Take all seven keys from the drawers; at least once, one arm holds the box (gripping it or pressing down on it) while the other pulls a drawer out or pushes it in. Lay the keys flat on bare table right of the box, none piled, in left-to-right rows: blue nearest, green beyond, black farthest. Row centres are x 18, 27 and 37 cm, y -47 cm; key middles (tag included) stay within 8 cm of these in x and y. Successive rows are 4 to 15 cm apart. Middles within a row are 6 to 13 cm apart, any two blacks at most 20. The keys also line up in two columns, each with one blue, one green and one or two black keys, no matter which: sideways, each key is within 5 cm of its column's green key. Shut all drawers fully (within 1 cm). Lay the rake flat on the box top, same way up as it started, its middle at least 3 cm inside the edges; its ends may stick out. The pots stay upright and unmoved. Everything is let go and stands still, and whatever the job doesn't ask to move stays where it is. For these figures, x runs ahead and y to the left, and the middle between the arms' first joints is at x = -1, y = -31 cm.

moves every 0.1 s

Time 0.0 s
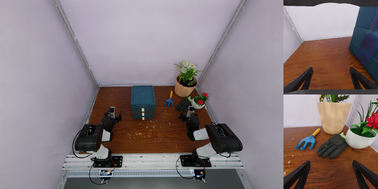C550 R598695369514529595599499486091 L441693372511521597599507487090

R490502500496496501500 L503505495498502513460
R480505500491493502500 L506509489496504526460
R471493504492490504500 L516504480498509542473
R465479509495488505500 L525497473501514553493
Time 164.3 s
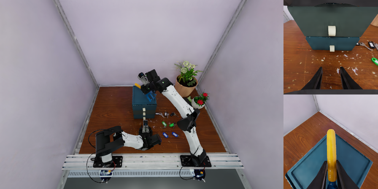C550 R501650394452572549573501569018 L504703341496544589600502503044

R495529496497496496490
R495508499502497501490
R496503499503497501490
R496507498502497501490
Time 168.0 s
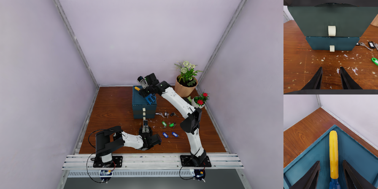C550 R499653393449571548570501572049 L504703341496544589600502503044

R517479486
R527483476497501497500
R536480467
R542479462
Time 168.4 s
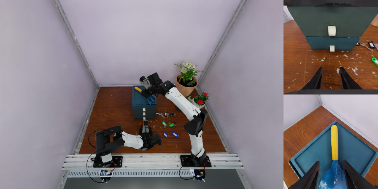C550 R505649385450574546569502572049 L504703341496544589600502503044

R541479463
R528487480
R517496495
R508503505
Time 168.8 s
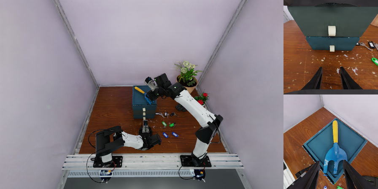C550 R512642377449572547569502573049 L504703341496544589600502503044

R507508506
R507509506499502498500
R507509506499502498500
R507508505499502498500
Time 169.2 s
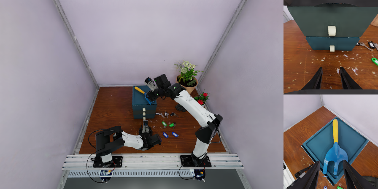C550 R512644377449572547569502573049 L504703341496544589600502503044

R507503505
R507502505
R507502505
R507502505
R507502505
R507502505
R507502505
R507502505
R507502504
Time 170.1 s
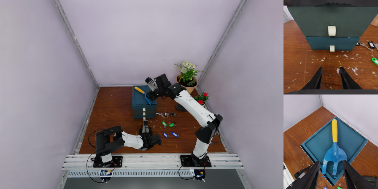C550 R513644378449572547569502572049 L504703341496544589600502503044

R505502503
R503502501
R502502500
R502502500
R502502500
R502502500
R502502500
R502502500
R502502500
R502502500
R501502500
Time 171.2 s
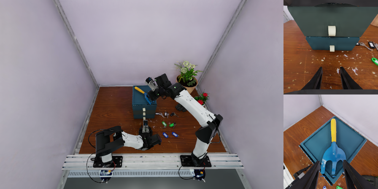C550 R513644378450573547570502572049 L504703341496544589600502503044

hold
hold
hold
hold
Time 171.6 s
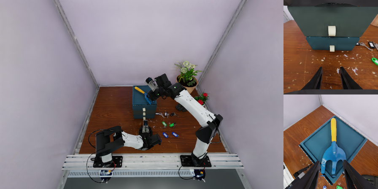C550 R514644378450573547570502572049 L504703341496544589600502503044

hold
hold
hold
hold
